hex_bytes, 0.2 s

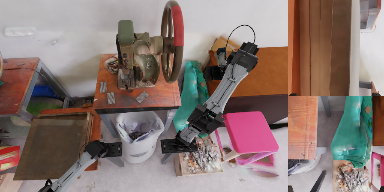R 355 605 466, -3 88 47, 100 1 5, 92. L -554 1049 -6, -50 25 83, -4 -96 27, 79. Camera 919, 0 87 50, 100 0 0

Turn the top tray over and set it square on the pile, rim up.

8008008008008008000008068077FA80A7FA802238
